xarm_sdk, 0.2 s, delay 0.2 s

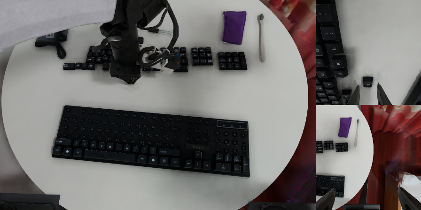R 280 -354 295, 45 2 -89, -1 -100 -3, 92. L 335 72 30, 0 1 -100, -100 1 0, 24. Camera 26 -13 535, 42 3 -91, 3 -100 -2
right.set_servo_cartesian([279.9, -353.9, 295.4, -178.2, -27.0, -1.2])
right.set_gripper_position(850)
left.set_servo_cartesian([334.5, 71.9, 30.5, -179.9, 0.7, -90.5])
left.set_gripper_position(222)

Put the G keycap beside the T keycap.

right.set_servo_cartesian([279.8, -353.8, 295.7, -178.2, -27.1, -1.2])
left.set_servo_cartesian([332.7, 73.7, 25.4, -180.4, 1.0, -90.6])
left.set_gripper_position(218)
